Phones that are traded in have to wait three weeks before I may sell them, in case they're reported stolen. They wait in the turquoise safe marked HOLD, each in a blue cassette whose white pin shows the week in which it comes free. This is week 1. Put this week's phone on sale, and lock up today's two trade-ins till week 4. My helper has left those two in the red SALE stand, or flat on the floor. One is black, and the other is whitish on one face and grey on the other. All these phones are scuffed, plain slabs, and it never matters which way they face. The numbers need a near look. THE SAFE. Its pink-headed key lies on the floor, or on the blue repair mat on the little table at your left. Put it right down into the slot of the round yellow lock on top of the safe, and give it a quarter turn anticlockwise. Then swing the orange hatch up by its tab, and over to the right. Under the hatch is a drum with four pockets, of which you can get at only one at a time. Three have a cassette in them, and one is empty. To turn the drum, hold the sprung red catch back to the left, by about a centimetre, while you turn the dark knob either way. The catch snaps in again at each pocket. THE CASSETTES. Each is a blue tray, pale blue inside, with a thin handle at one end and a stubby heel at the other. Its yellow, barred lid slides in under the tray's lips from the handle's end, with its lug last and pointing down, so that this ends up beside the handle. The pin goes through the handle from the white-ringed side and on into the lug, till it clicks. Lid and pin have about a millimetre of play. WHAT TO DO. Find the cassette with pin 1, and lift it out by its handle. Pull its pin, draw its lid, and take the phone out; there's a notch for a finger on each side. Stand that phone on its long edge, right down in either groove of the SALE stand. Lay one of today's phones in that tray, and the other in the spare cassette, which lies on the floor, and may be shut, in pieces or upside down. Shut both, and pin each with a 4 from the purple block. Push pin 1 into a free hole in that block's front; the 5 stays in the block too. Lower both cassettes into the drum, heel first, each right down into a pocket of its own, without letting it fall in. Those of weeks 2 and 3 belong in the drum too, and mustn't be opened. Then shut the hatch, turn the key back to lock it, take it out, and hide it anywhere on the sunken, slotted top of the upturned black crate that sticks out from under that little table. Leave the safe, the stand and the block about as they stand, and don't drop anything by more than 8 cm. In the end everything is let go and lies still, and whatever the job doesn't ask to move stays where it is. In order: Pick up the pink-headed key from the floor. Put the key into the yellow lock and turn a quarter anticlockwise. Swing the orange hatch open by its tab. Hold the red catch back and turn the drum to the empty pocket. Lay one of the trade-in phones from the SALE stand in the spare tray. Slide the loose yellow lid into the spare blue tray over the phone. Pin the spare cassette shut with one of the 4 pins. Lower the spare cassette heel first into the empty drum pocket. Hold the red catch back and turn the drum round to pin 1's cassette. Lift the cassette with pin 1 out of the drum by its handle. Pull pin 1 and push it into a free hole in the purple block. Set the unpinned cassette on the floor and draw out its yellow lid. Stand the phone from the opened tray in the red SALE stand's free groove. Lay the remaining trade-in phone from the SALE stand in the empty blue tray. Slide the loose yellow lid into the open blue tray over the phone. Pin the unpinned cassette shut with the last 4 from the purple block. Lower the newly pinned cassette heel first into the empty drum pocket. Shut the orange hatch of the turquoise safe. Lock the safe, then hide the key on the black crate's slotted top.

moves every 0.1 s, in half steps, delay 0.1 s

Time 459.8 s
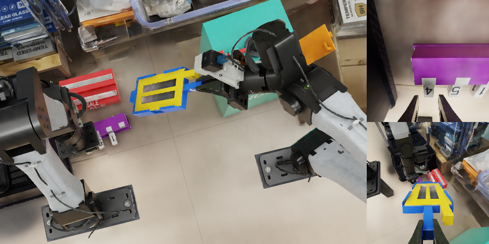C580 R508705304415552505510508599014 L436781281505599489594499534028

L503518493497500501500
L503520493
L502520490
L505516487
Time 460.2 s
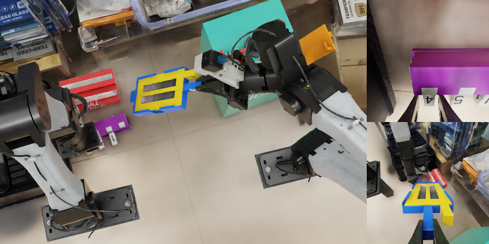C580 R508705304415552505510508599014 L436783281504599490594499534028

L505510489
L503506493
L503504493
L503504493
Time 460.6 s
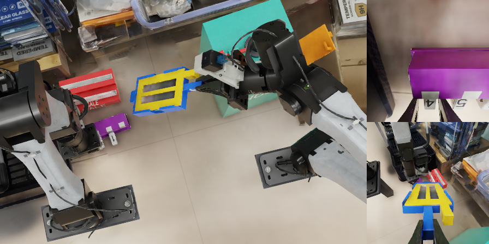C580 R508705304415552505510508599014 L436785280505599489594499534028

L503504493
L503504493
L503502497
hold
hold
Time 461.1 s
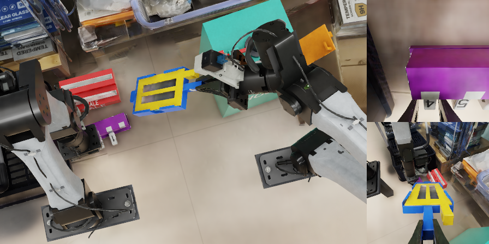C580 R508705304415552505510508599014 L437785280505599488594500534028

L501500498500498500495
L501500498500498500495
L501500498500498500495
L501500498500498500495
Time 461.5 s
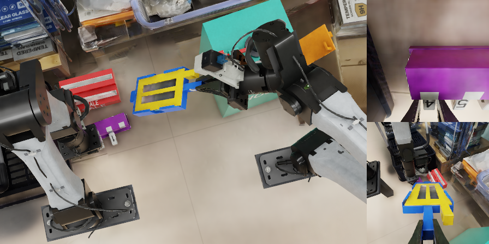C580 R508705304415552505510508599014 L437785280505599488594500534023

L501500498501500498495
L501500498501500498495
L502500496500500500495
L502500496500500500495
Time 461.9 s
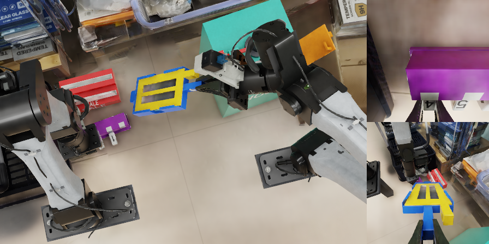C580 R508705304415552505510508599014 L437785280505599489594500534016

L500500496500500500495
L502500494498500499495
L502500494498500499495
L502500496498500499509
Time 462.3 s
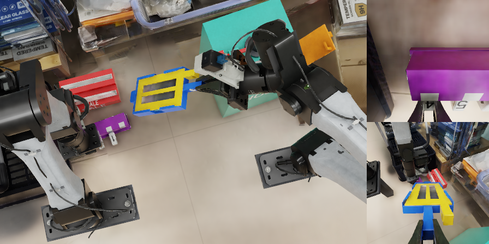C580 R508705304415552505510508599014 L437785280504599489594500534013

L502500494
L502500496
L502500496
L502500496
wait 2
L502500494
L504500491496500498500
L504498484
L506498485494500498500
L506498481493500497500
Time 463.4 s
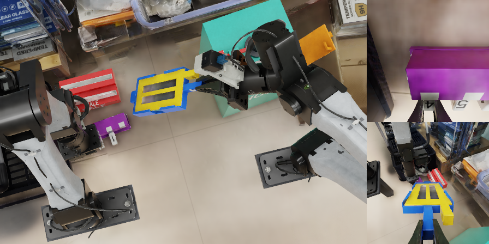C580 R508705304415552505510508599014 L437785279505599488594500534014

L505498487494500498500
L503498493
L502498496
L502498496
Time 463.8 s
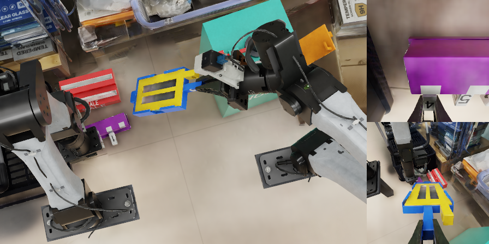C580 R508705304415552505510508599014 L437785277505599486594500534014

hold
hold
hold
hold
hold
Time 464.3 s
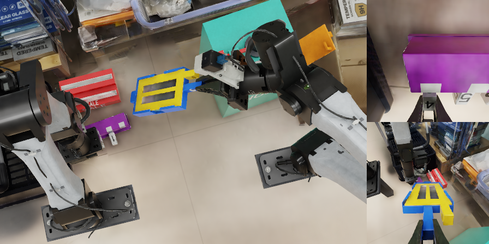C580 R508705304415552505510508599014 L438785277506599485594500534014

hold
L502498494496500498500
L505498487493500497500
L506496485492500499500
L505496487494500500500
L502498494
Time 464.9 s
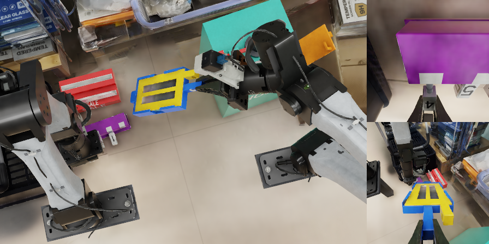C580 R508705304415552505510508599014 L439784274508598480594500534014

L502498494496500500500
L503498493496500500500
L504498495496500500500
L504498495496500500500
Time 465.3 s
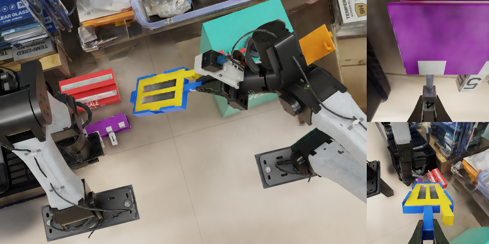C580 R508705304415552505510508599014 L439784272509597477594500534014

L504496491494500500500
L502498494
hold
L500500504
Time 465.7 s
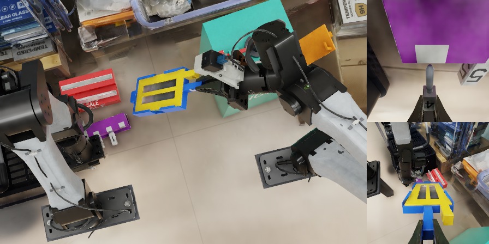C580 R508705304415552505510508599014 L440783269509596473594500534014

L500500504
L498500504
L498500504
hold
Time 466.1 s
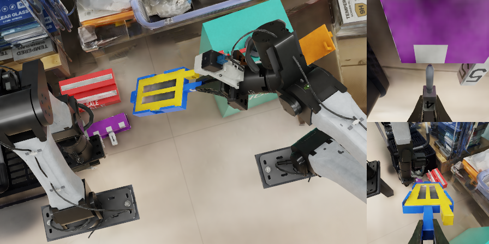C580 R508705304415552505510508599014 L440783270509596473594501534014

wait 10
R497496501499500502490 L498490504500500500490
R496494500 L498482504
R496496500 L501462507502500501488
R496496498 L502448512504500500488
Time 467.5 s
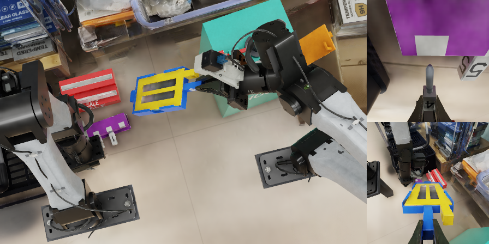C580 R507705304414552505510508599014 L441781269509595472594501534014

R496496498 L516434513506502496488
R496498498 L529428514508504492490
R496498498 L539430516509504489490
R496498498 L545430517508502486490
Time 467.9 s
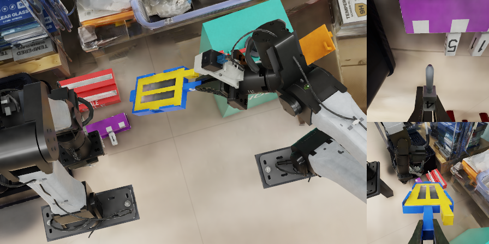C580 R507705304414551505510508599014 L442770271509596473595500531014

L549430518507502483490
L551428528511500483490
L539446536512498486490
L539444536512498486490
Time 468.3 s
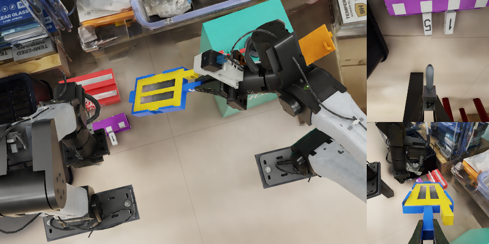C580 R507705304414551505510508599014 L449759271513596473596495527013

L544436529509500484490
L551424534511502483490
L541442537513500484490
L542442535511500483490
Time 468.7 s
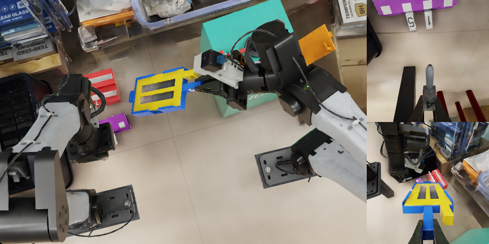C580 R507705304414551505510509599014 L454749273517596476596489525013

L546434526509500484490
L552420531511502483490
L543436533511500483490
L543438531510500482490
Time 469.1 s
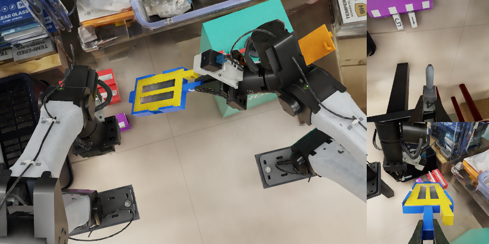C580 R507705304414551504510509599014 L460739276521595478596484522013

L546430524508502482490
L554418527510502480490
L544434529511500483490
L546434526510500482490
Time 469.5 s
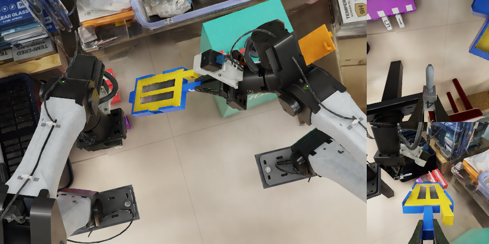C580 R507705304414551504510509599014 L466729278526595480596478518013

L547428522507502483490
L555414525508502480490
L544430525510500482490
L545432521508502482490
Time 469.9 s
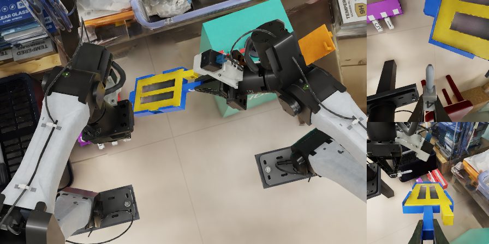C580 R507705304414551504510509599014 L471719281530594482595472515013

L547426517508502482490
L554414522508504480490
L544432519507502483490
L547434517503502482490
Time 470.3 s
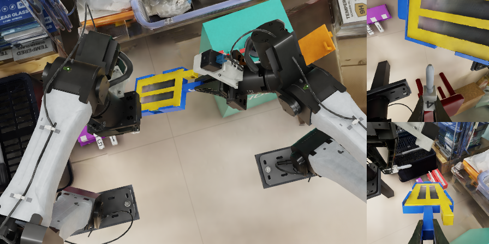C580 R507705304414551504510509599014 L477709284535592485593466512013

L550430515501504481490
L553426518503504477490
L559432514503506473490
L563442509499510467490
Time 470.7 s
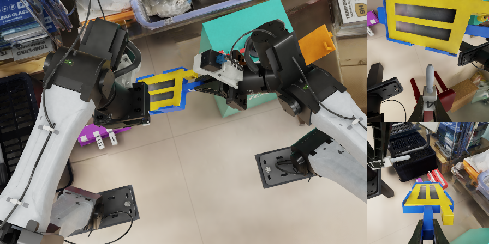C580 R507705304414551504510509599014 L484699286541590487591460508013

L565464499495512461490
L564484492493514456490
L560512480490516450490
L554536470487518449490
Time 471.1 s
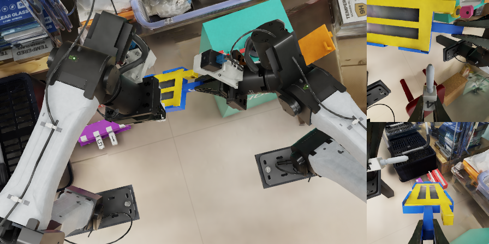C580 R507705304414551504510509599014 L492695286554583484584446504013

L539528469487516458490
L535516473490514461490
L536514482494512463490
L531518483492512466490
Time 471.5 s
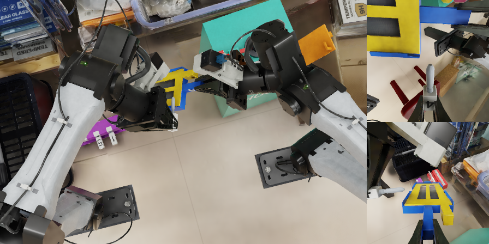C580 R507705304414551504510509599014 L497702282566572476574433502013

L526514485493510469490
L522506490495508476490
L521504496495506481490
L522504500495504485490
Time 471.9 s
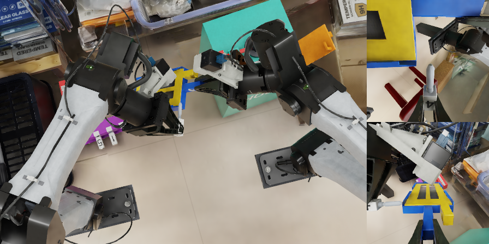C580 R507705304414551505510509599014 L499705281571565473567426501013

L522508500495504487490
L520508500494502489490
L522508500493502491490
L518508499491502490490
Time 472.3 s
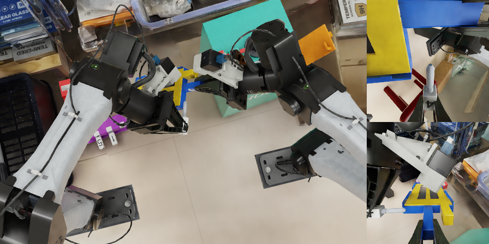C580 R507705304414551505510509599014 L502706282573563472565424499013

L514504497490500492490
L510502498492500492490
L510498498494500493490
L508498497495500491490
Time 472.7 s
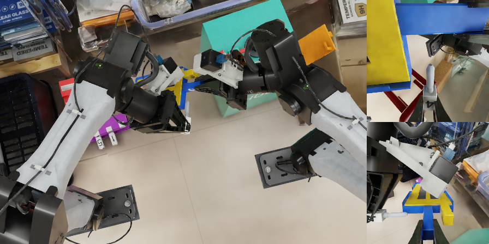C580 R507705304414551505510509599014 L503707282573562471565424499013

L508498497495500491490
L508498497495500491490
L505498498494500493490
L505500498495500496490
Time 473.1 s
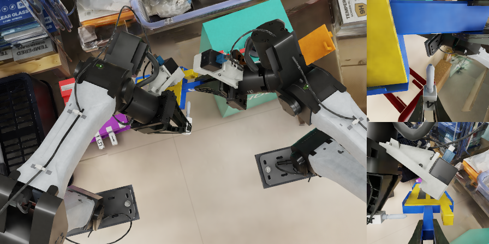C580 R507705304414551505510509599014 L503707282574560471563423500013

hold
hold
hold
hold
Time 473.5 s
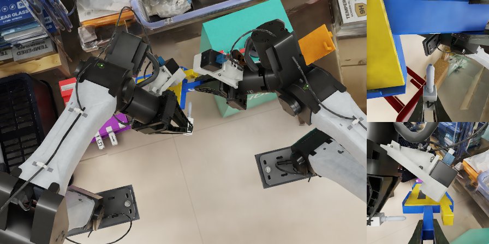C580 R507705304414551505510509599014 L504707281575559470562422502013

hold
L500500506
L499500513
L499498519
L500492522
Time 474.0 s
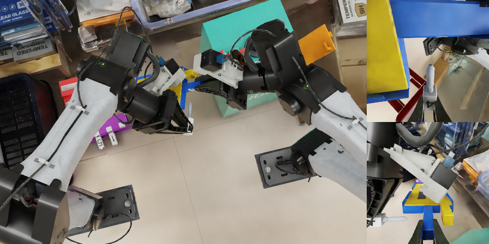C580 R507705304414551505510509599014 L504708281575559468563422503013

L500486526507500499490
L500482530510500498490
L501482529510500498490
L501484529509500499490
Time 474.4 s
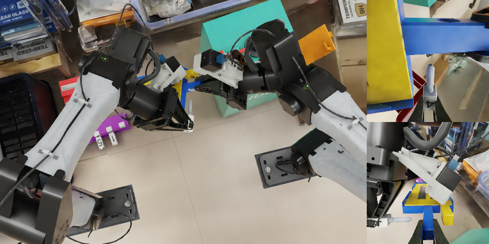C580 R507705304414551505510509599014 L504709283575559468563422503013

L499484523507500499490
L499486519507500499490
L498486516507500499490
L498486514507500499490
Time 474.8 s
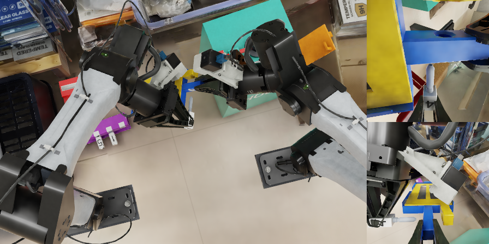C580 R507705304414551505510509599014 L504709285575559468563422503013

L498486514507500499490
L498486514507500499490
L499488513507500499490
L499492508
